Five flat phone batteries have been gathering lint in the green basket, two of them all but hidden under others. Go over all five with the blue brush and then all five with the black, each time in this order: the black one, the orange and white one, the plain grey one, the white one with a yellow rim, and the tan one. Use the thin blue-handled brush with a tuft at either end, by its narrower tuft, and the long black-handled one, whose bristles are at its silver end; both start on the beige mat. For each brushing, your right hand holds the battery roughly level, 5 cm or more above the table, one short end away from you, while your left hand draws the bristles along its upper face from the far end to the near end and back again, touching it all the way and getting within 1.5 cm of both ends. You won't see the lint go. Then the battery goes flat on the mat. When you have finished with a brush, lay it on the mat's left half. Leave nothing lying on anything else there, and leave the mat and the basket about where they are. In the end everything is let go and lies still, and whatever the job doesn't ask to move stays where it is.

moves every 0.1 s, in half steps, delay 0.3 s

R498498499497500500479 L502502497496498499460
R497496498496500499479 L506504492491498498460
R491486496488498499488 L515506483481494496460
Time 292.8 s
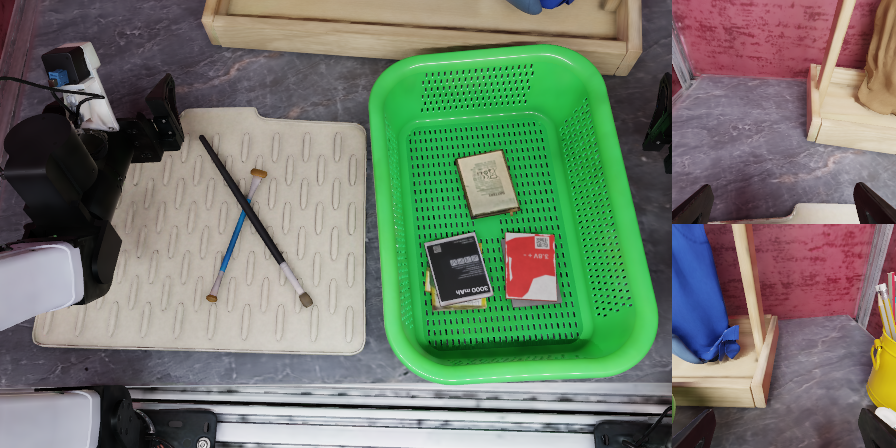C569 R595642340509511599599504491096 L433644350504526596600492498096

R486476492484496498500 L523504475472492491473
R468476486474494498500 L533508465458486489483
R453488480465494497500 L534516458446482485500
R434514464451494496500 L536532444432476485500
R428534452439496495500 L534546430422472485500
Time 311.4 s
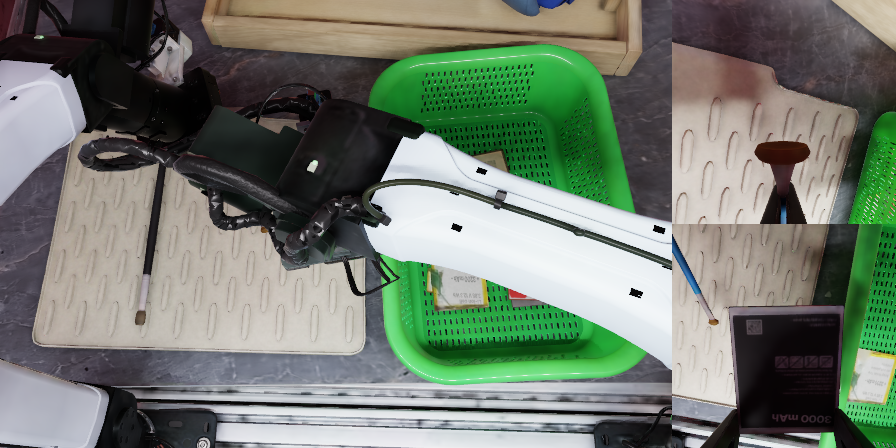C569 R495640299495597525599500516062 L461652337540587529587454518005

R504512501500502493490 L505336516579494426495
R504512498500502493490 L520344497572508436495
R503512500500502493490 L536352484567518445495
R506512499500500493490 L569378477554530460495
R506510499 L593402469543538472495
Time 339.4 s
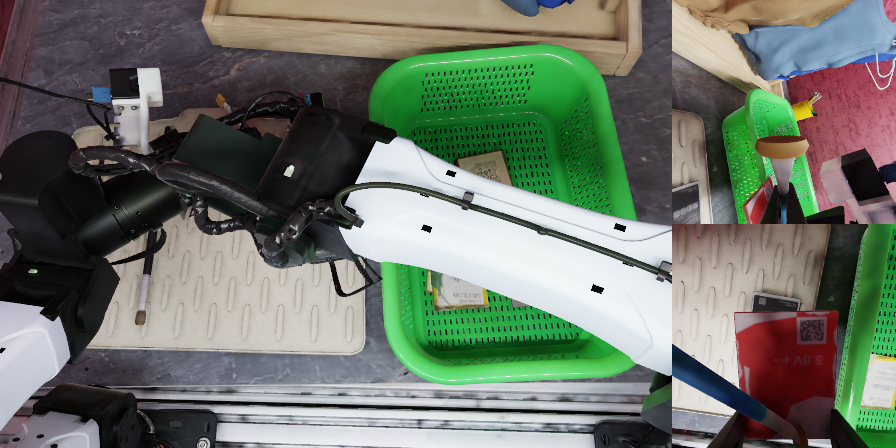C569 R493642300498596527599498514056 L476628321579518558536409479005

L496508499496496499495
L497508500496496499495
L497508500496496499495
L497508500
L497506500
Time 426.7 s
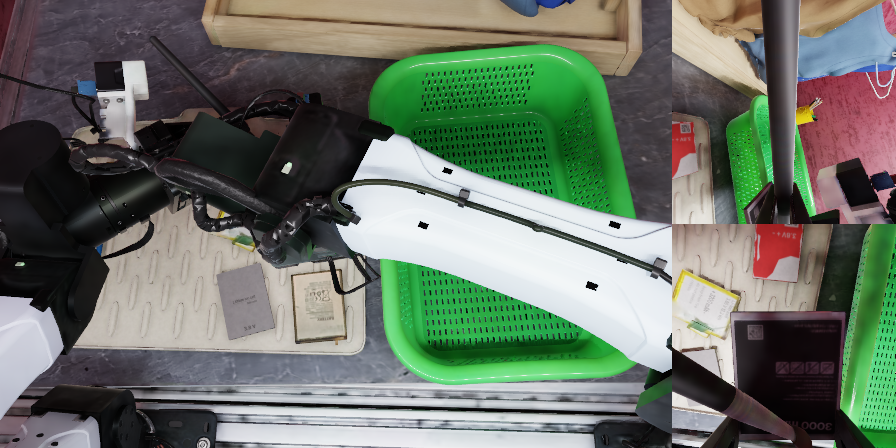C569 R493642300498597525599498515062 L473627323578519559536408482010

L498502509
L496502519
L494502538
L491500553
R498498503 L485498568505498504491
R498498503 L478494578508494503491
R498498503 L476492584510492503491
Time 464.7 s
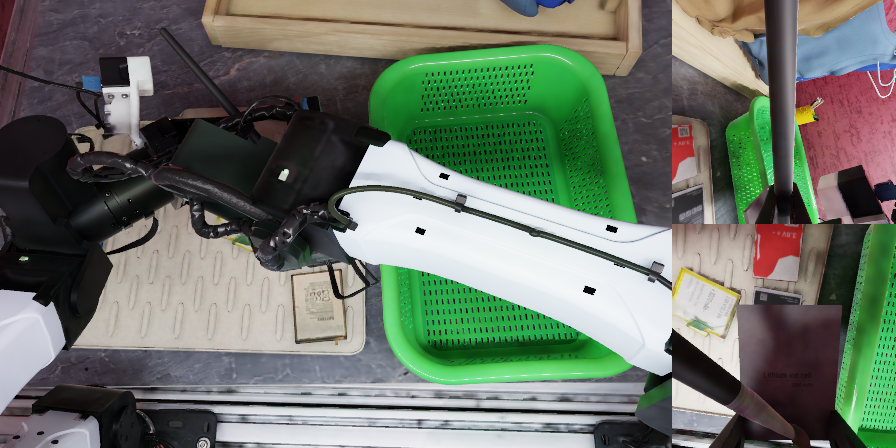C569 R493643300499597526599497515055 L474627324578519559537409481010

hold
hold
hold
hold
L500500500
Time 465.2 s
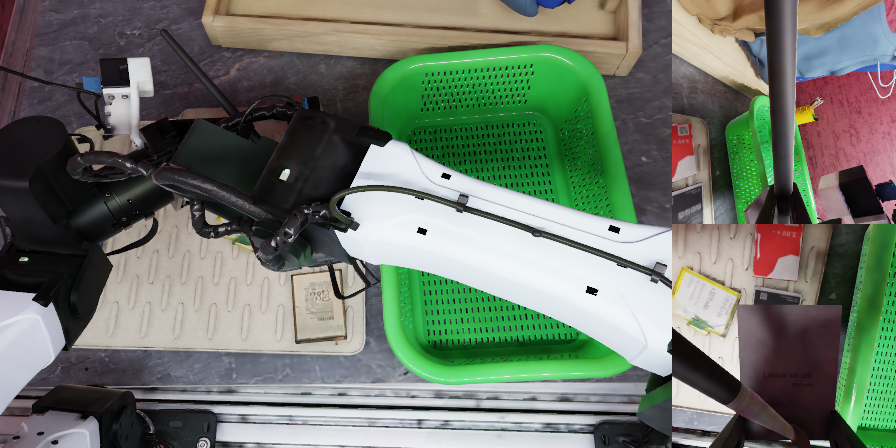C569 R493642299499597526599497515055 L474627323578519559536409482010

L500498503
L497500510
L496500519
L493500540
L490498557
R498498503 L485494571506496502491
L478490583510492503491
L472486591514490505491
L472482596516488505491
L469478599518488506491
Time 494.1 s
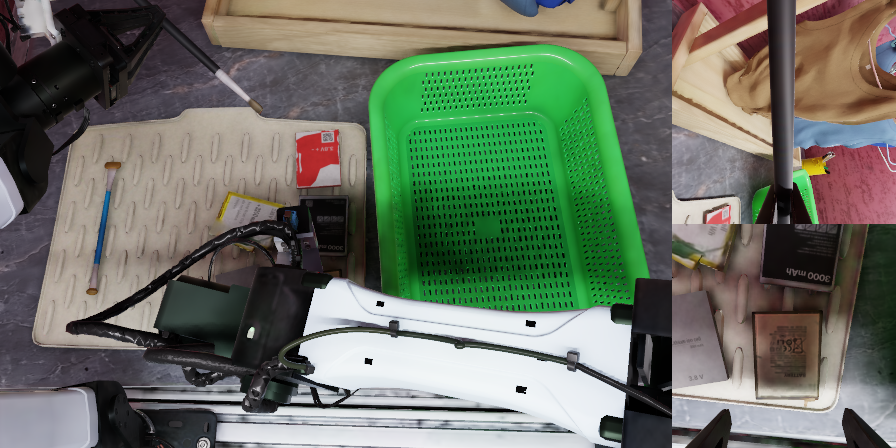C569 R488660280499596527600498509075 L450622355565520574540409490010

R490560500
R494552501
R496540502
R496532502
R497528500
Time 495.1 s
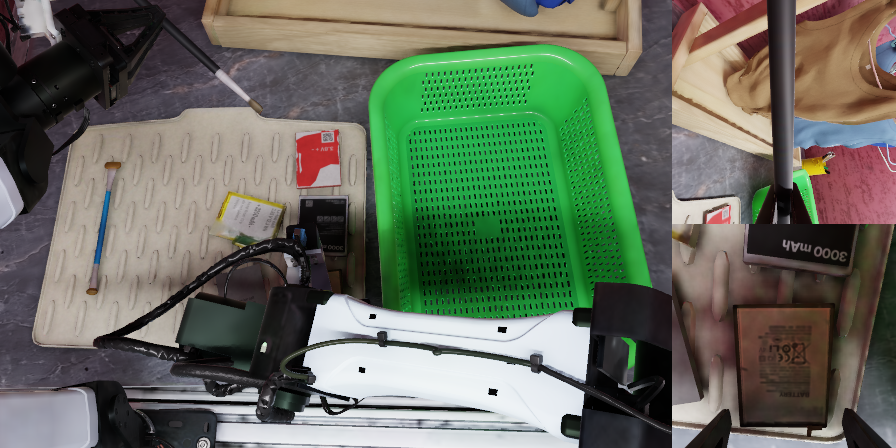C569 R488669279499596527599499510075 L450622355565520574540409490010

R502516501
R502508501
hold
hold
R500502500497500500474
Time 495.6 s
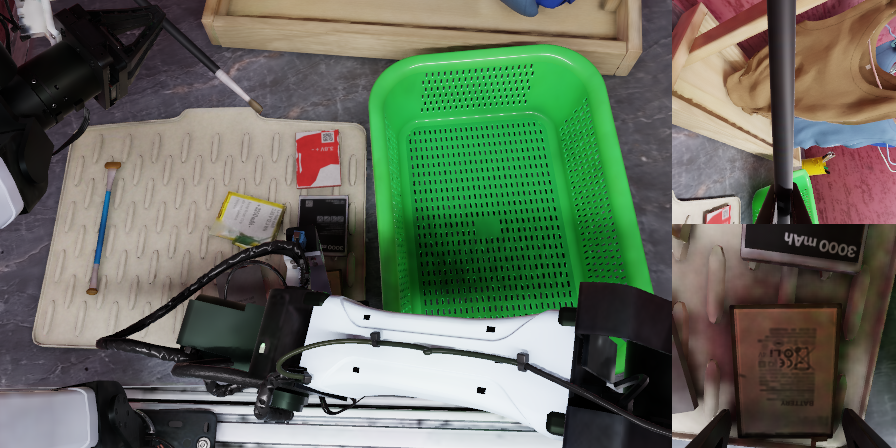C569 R488671280499596527600498510075 L450622355565520574540409490010

R500502500497500500474
R501502498498500499486
R502502497498500499490
R502502497498500499490
R502502497498500499490
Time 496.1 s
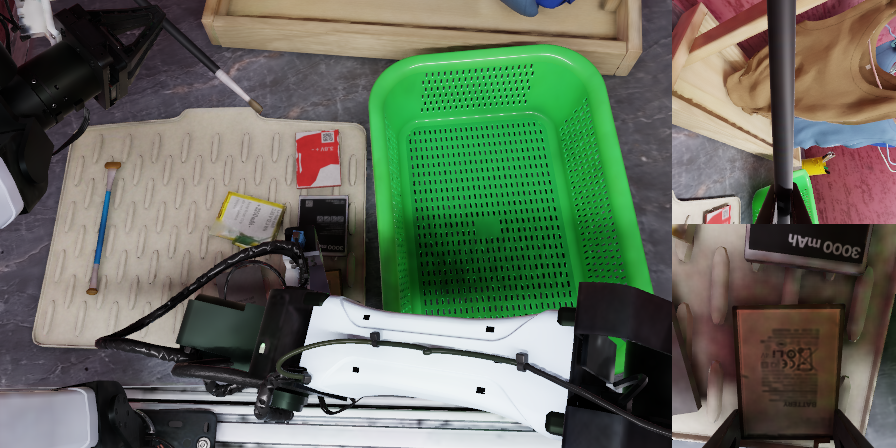C569 R487671280498596528600499510060 L450622355565520574540409490010

R502502497
hold
R500490497
R500480497
R500446497
R501414498
R501376513500498503490
R501348528502496504490
R513350559504494505490
R529356586504494505490
R541388597504492505490
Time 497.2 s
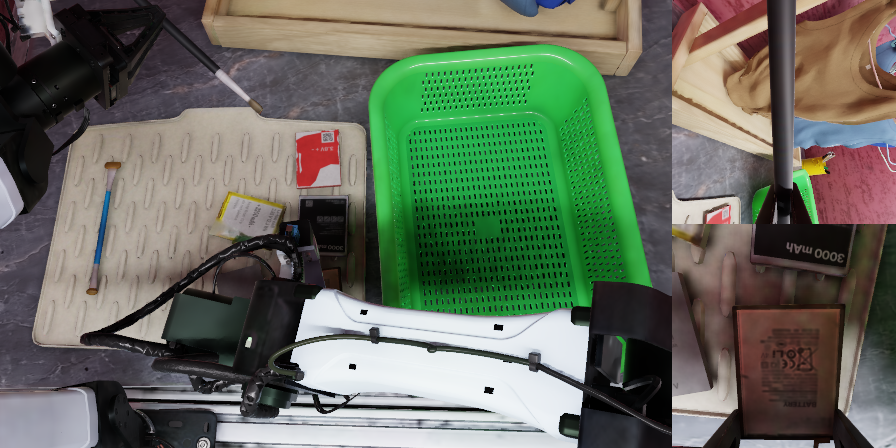C569 R487664279501597525599496510060 L450622355565520574540409490010

R540412591503490502490
R527432565504488505490 L512500491500502500491
R512438541505486506490 L522500484500504500491
R500448520506488509490 L552498459503512500491
R495450511506490509490 L581486440504518501491
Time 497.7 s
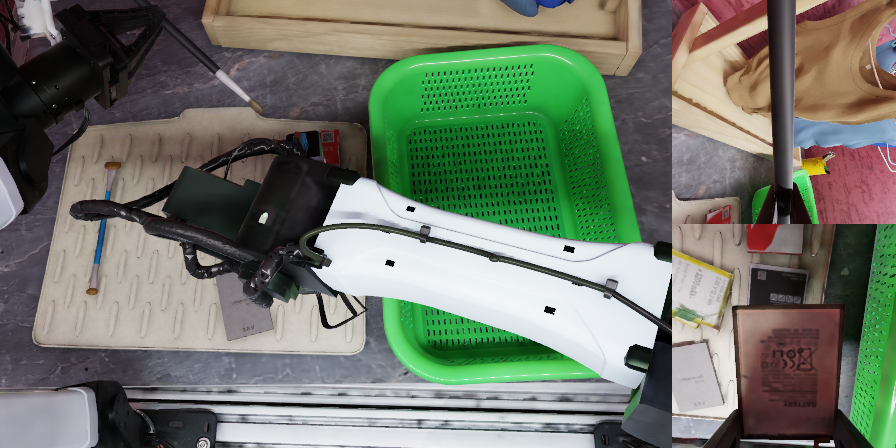C569 R492649296502597524599496509060 L450622354565520574540409490010

R492450507506494512490 L599476436507524500491
R491450506507496510490 L599472446510526500491
R491450506509496512490 L572490466506518499491
R490450507509496512490 L551506478503512500491
R492456507507498510490 L527506490504506498491
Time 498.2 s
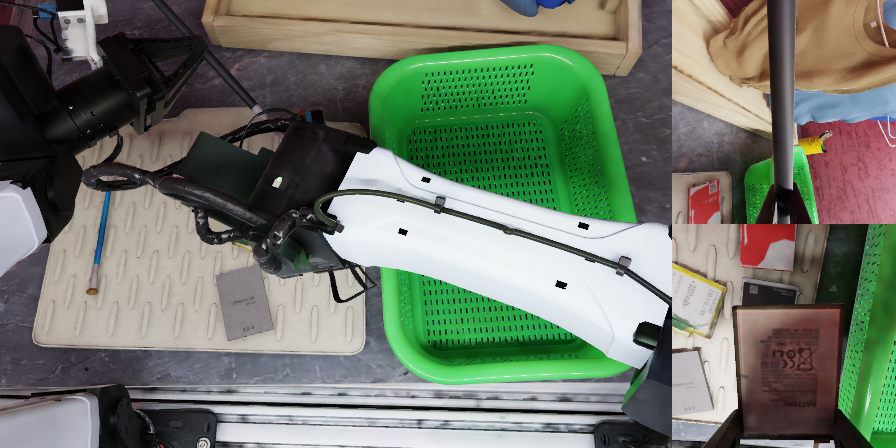C569 R494648299503597523599494513060 L463624345573521565539409487010

R495462506506500509490 L516502499507502498491
R498476503504500505490 L508500503507500498491
R500492503 L506500502
L505494504506500499491
R500502503 L505496504
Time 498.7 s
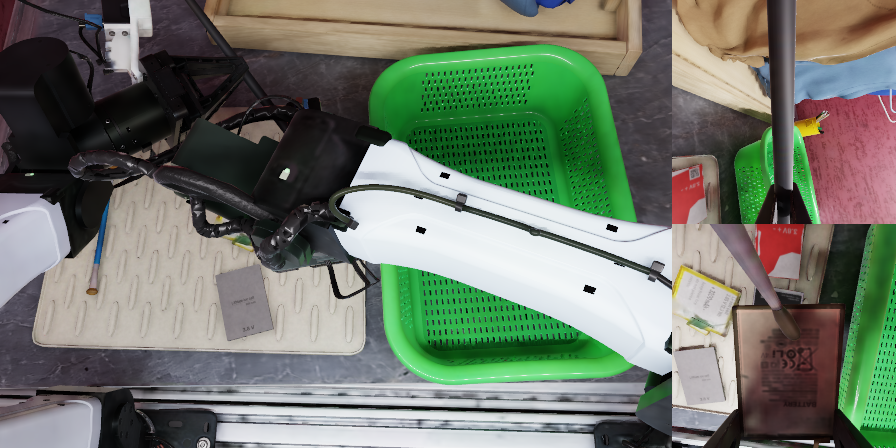C569 R493642299498597525599498515060 L471627341578522559537409484010

R498502503 L505496504
R498502503 L505496504
R498502503 L503496502
R498502503 L503496502
R498502503 L502496504
R498502503 L500496503
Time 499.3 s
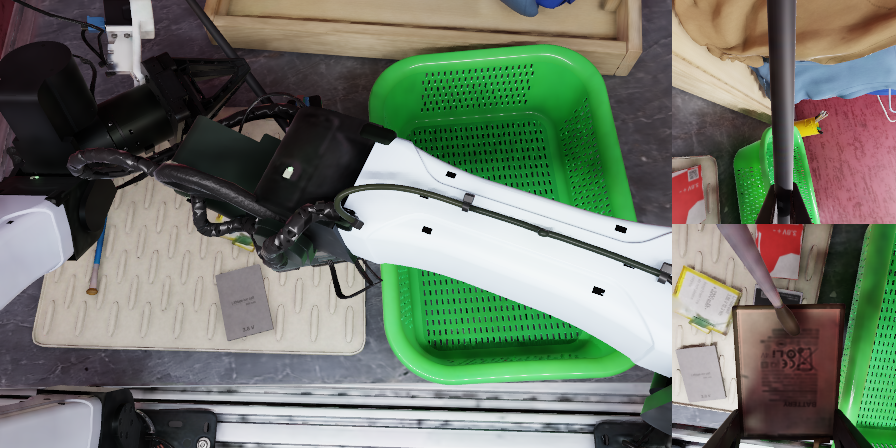C569 R493642299498597525599498515060 L472628341578521559537409483010

R498502503 L500496503
R498502503
R498502503
R499502502
R499504502
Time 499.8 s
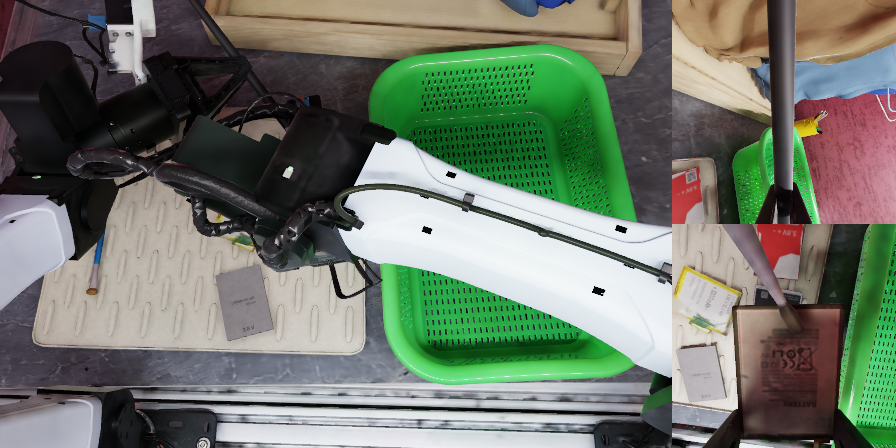C569 R493642299498597525599498515060 L472627341578520559537409482010

R499504502
R499504502
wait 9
R503504500
R503504500 L502504491
R503504500 L503508482
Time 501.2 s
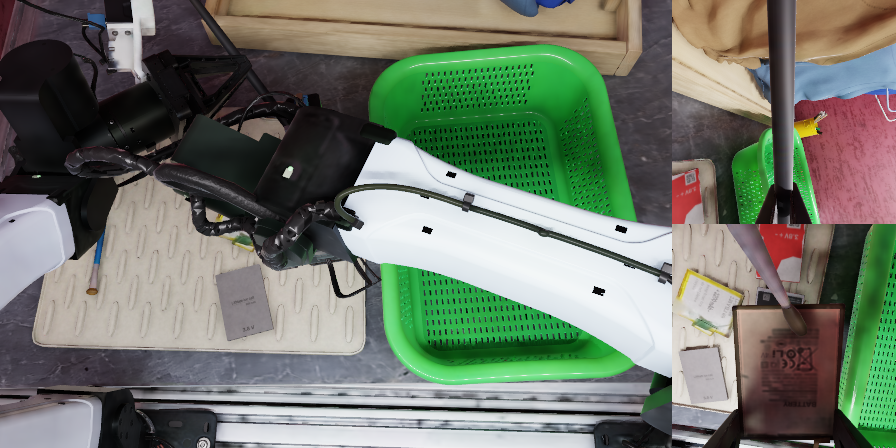C569 R493642300497597526599499515060 L472627341578520559537409482010

R503504500 L506508462
R503502500 L507508446
L510506433
L510504433
R502502497 L507506440
R502502497 L504508448
R504502495 L502508460
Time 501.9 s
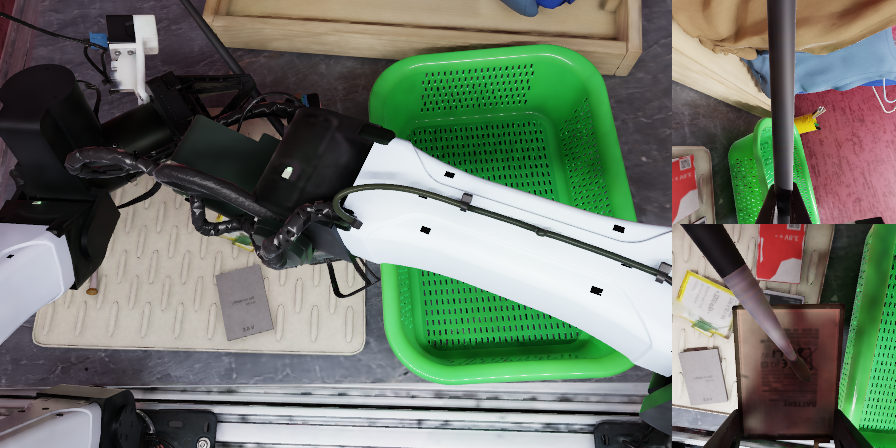C569 R493642300497596526599499515060 L474627334578519559537409481010

R504502495 L500510466
R504502495 L499510477
R504502495 L499510482
R504502495 L498510486
R504502495 L498510489
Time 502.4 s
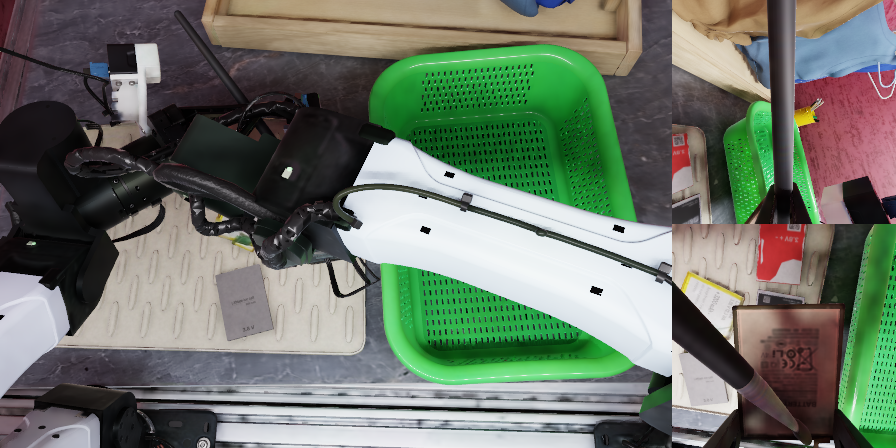C569 R493642300497596527599499515060 L475626326578519559538410480010

R502502497 L498510489
R502502497 L499508492
R502502497 L499508492
L499506492
L499504494
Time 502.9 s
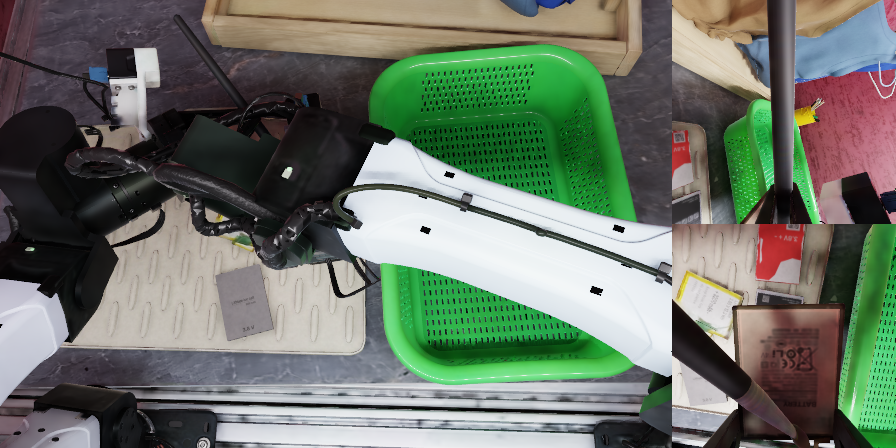C569 R493642300498596526599498515060 L475626325578520559538410480010

hold
hold
hold
L497502510
L497504520
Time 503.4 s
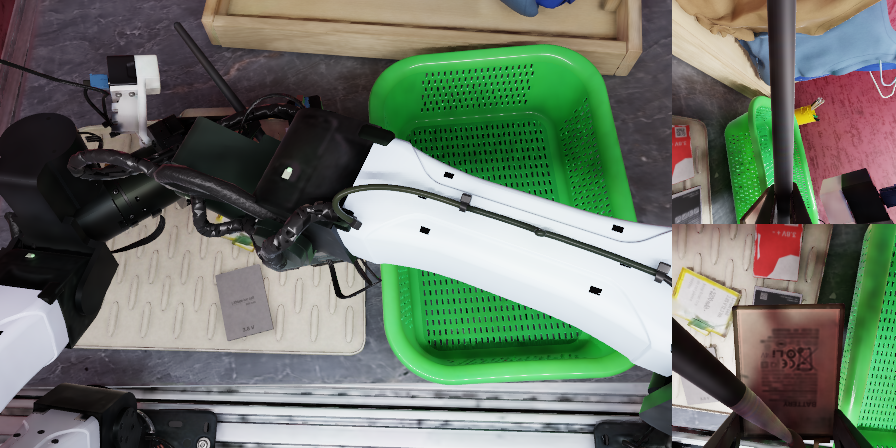C569 R493642299498597526599498515060 L475627324578520559537409482010

L495504541
R497496500 L493498557
R494494501 L487490575508500503491
R494494501 L484484583512498504491
R494494501 L484482585515498503491
R494494501 L486480584515500503491
R494494501 L486478584516500502491
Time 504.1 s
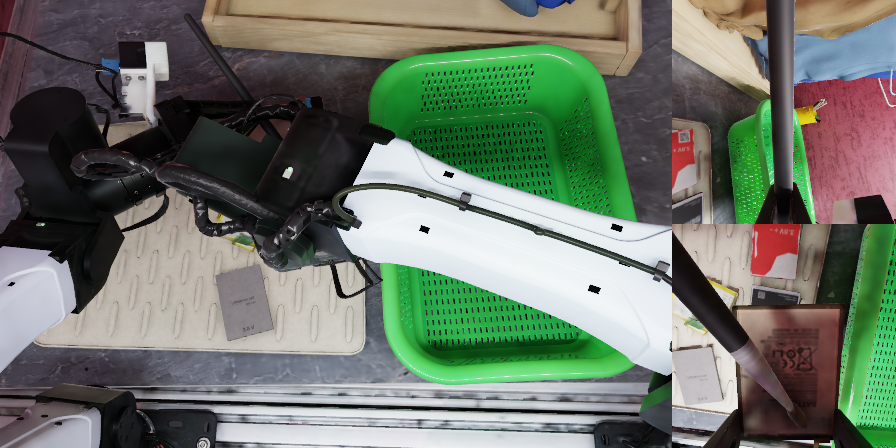C569 R494643299499597525599497515060 L475630331579522557535407488010

R496494502 L484476585515500503491
R496496502 L458464574515494503491
L435454561515486503491
R495498489 L418460544508480506491
R493500480 L419472532503480510491
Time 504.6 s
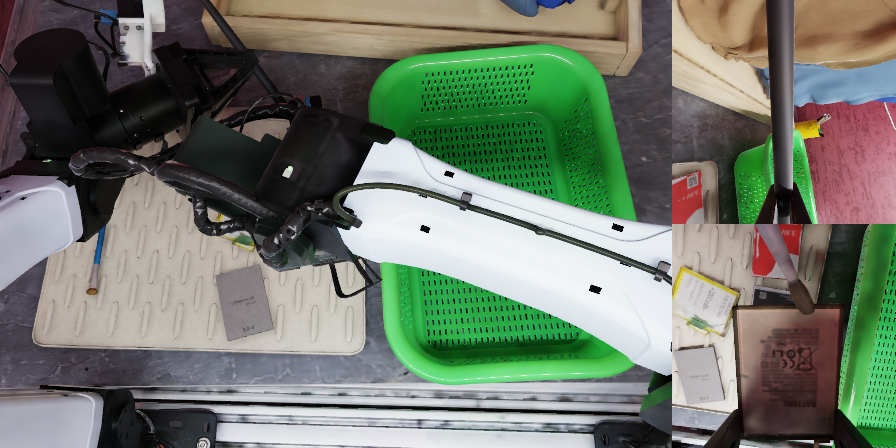C569 R493642299498597525599498515060 L473630346578522559536408487010

R486498452503504500490 L435506524491482523491
R477496423 L446532523481482536491
R475500409501508498490 L456560512469486552491
R480504413501510498490 L456584500459488562491
R489534440502512497490 L454596478450496568491
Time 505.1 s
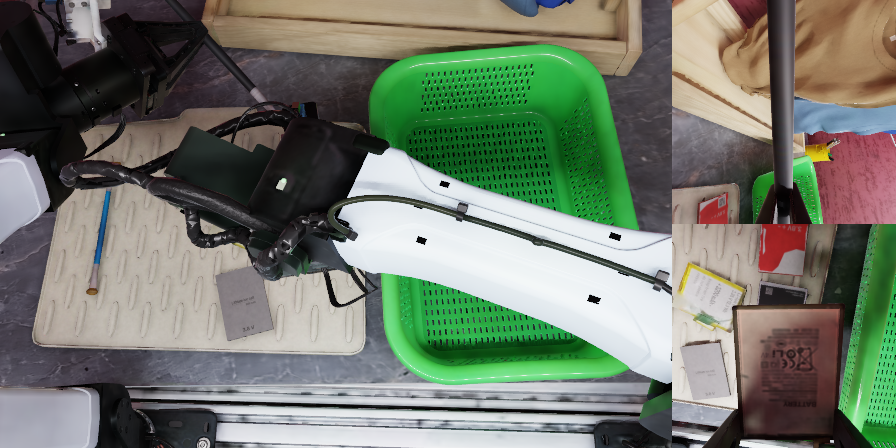C569 R491642296497597526599499515060 L459628354568528568543410494010

R497566460504514495490 L455608457443504570491
R506608482503512492490 L454602434439512572491
R508634496502510494490 L453592416438520571491
R504626505502506497490 L451570402437528568491
R500610507 L448556392437534565491
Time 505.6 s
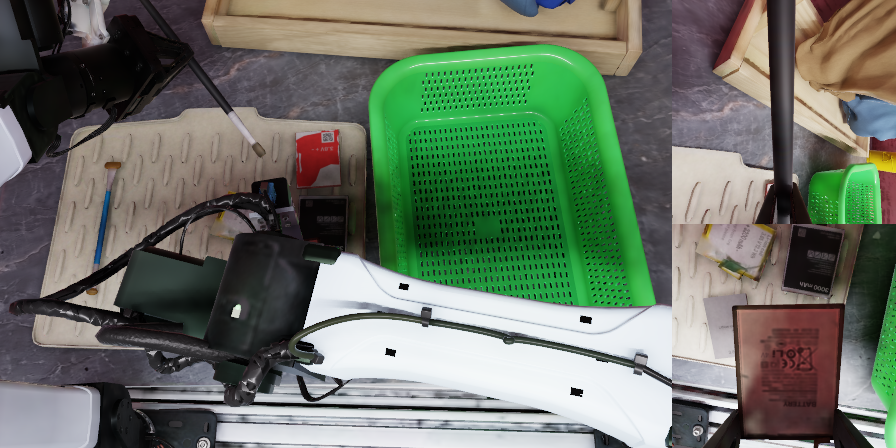C569 R485645280496597526599501514060 L451640353548564560571431516010

R497580508 L446538384438540561491
R500562507 L447524377435544559491
R502548507 L448516378437544553491
R509544504 L449514380438544547491
R513540502502504494490 L455542395446538537491
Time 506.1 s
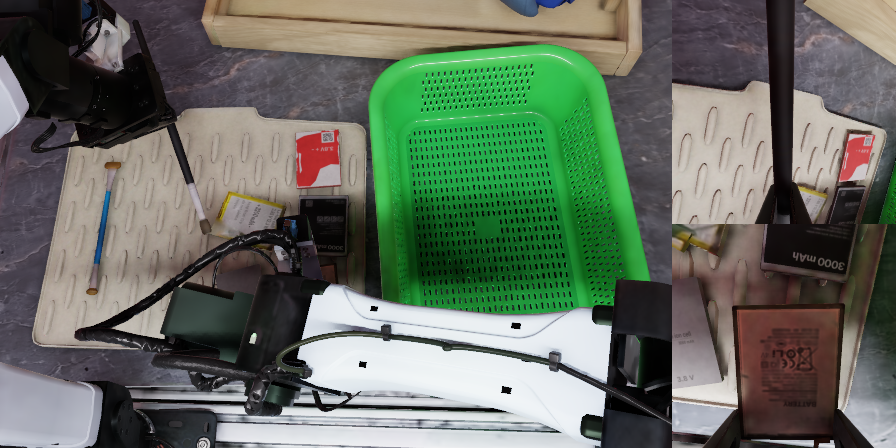C569 R487664279498597526599499512060 L444649338524593527594470518010

R517538500502504491490 L461566412453532530491
R519534501502502491490 L473586438465522521491
R520530503502502491490 L482594457475514514491
R523528502502502491490 L490576483487508508491
R522526501503502490490 L494560498496506505491
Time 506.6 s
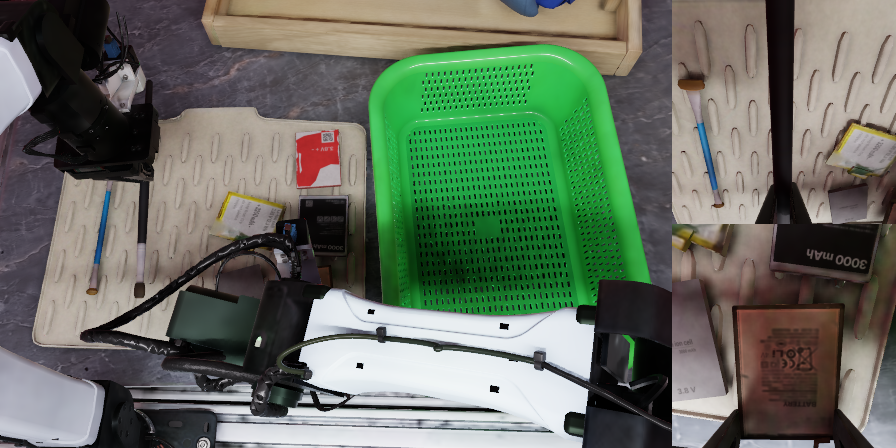C569 R485667280495596526599502511060 L437655322504600497600496501010

R522524501503502490490 L495542504
R519520501502502491490 L497532500
R514514501500502493490 L497524498495502504491
R509508502 L498522493493502502491
R504502501 L497518490492502501491
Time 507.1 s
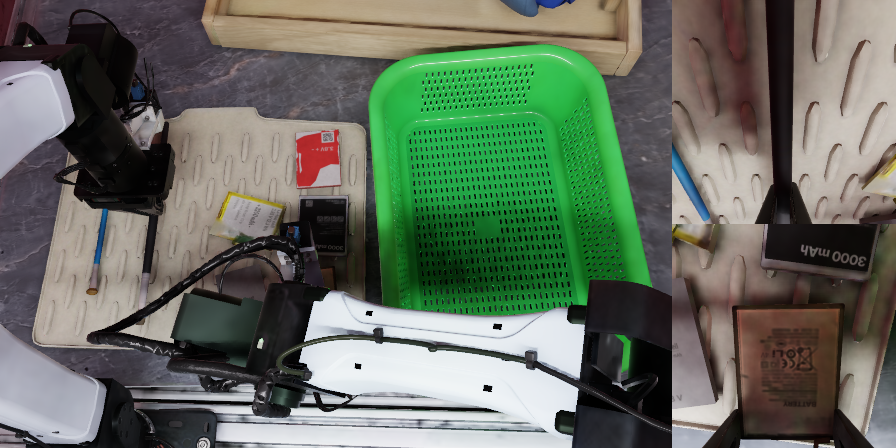C569 R486670280497596527599501510060 L436667318501600491600499498010

L497514488490502503491
L497510488490502503491
L498510486490502503491
L498510486490502503491
L498510486490502503491
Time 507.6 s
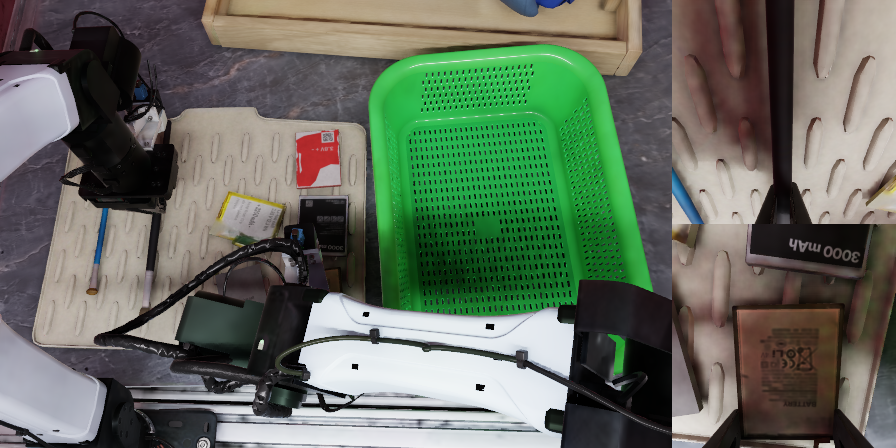C569 R487671280499596527599499510060 L436669319500600493600499497010

L498508486492502501491
L497504488493502500491
L498500489
L499500492
L499500494
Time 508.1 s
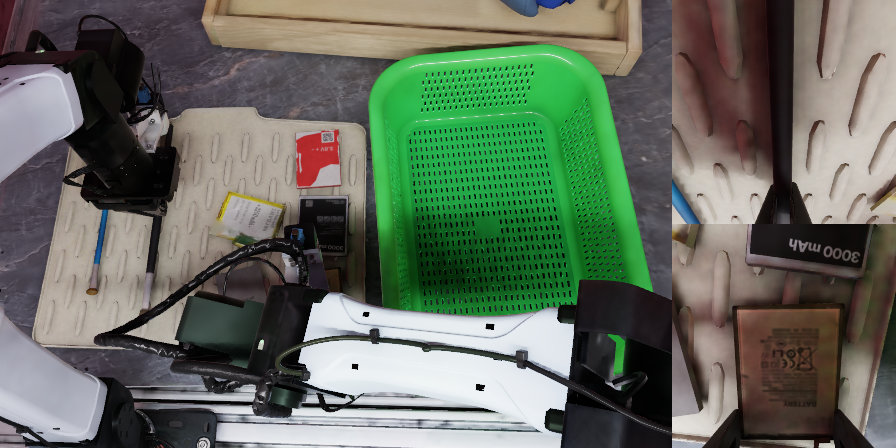C569 R487671280499596527599499510060 L436671319500600491600500497010

hold
hold
hold
hold
hold
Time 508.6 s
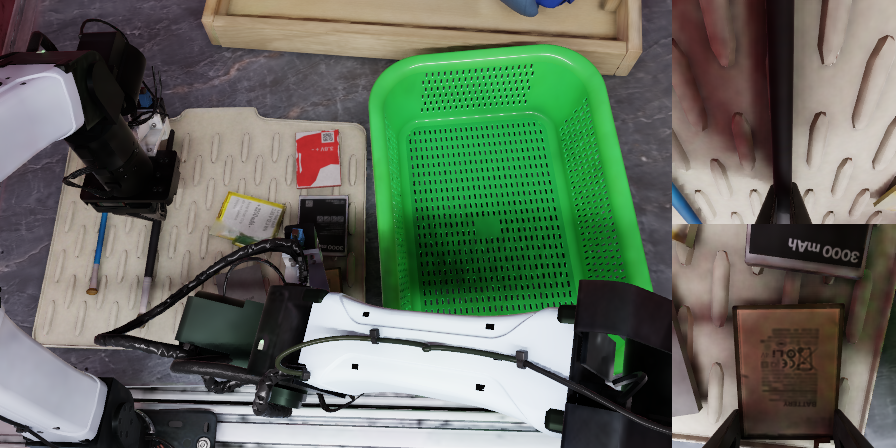C569 R487671280499596527599498510060 L436671317499599488600500496010

R498498499500500500514 L500498503502500501519
R498498499500500500513 L500498503502500501519
R497498500500500500510 L500498503502498501515
hold
hold
hold
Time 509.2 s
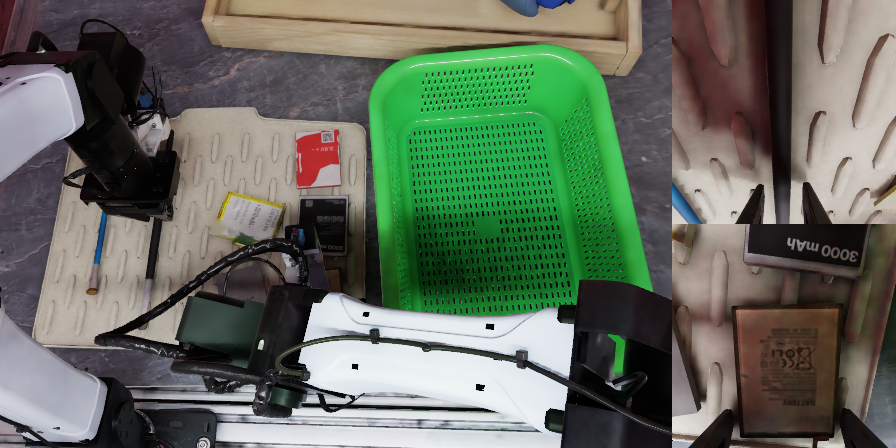C569 R488671280499596527599498510072 L436671317499599488600500496027

hold
hold
R500490500 L499486502
R501476498 L499472502
R500436500499498502500 L500432503
